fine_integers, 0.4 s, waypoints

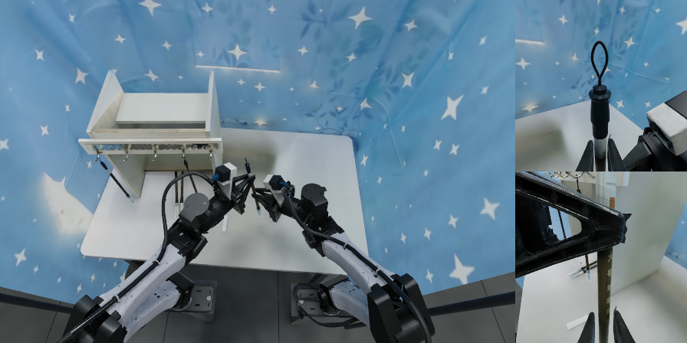R 266 5 214, 45 87 -18, 89 -46 -1, 15. L 275 27 289, 74 -67 3, -66 -73 18, 10. Camera -117 10 947, 53 0 -85, 3 -100 2
26635,522,21438,-17247,-10295,-14188,1455,27548,2730,28876,17695,-4965,16897,1043

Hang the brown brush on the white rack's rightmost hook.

26441,317,21438,-17295,-10325,-14209,2984,27548,2730,28676,17652,-5015,17026,0
